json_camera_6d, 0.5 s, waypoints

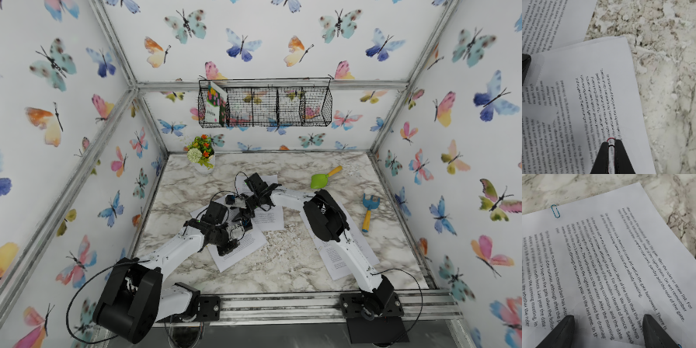R -119 175 964, -77 50 41, -19 -78 60, 60. L -94 263 832, 45 43 79, 36 72 -59, 7. Camera 873, 0 -63 -77
{"right": {"position": [-0.119, 0.175, 0.964], "rotation": [-0.616, -0.383, -0.688, -0.188, -0.777, 0.601], "gripper": 0.060}, "left": {"position": [-0.094, 0.263, 0.832], "rotation": [0.819, -0.550, -0.165, 0.363, 0.718, -0.594], "gripper": 0.007}}

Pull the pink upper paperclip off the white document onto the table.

{"right": {"position": [-0.113, 0.183, 0.974], "rotation": [-0.658, -0.370, -0.656, -0.172, -0.774, 0.610], "gripper": 0.060}, "left": {"position": [0.043, 0.287, 0.833], "rotation": [0.813, -0.557, -0.168, 0.369, 0.717, -0.592], "gripper": 0.000}}
